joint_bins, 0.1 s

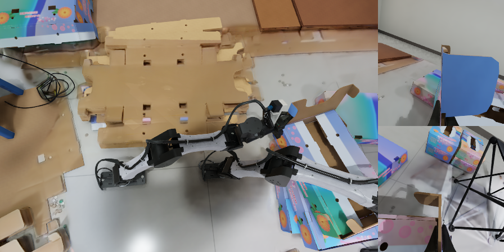R joints -121 112 130 -54 -26 -42, -202 -710 375, 1 -85 -52, -91 -22 35, 3. L joints -81 134 111 32 -9 -18, 132 -447 325, 30 -94 18, -92 -24 32, 3. Camera -151 -29 1017, 36 -6 -93, -8 -100 3

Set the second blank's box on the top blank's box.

128 128 128 128 128 128 5 128 128 128 128 128 128 8
